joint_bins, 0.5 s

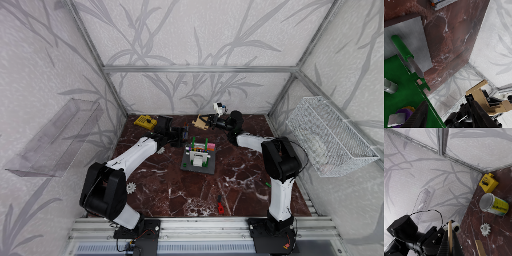R joints 20 122 78 49 -50 72, 484 2 245, 35 93 6, 38 -8 -92, 4. L joints -19 94 68 -17 26 -102, 399 86 181, 46 -63 -63, 76 -8 64, 54. Camera -51 61 800, 64 -1 -77, -1 -100 0

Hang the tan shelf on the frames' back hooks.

124 168 120 163 98 175 0 128 128 128 128 128 128 149
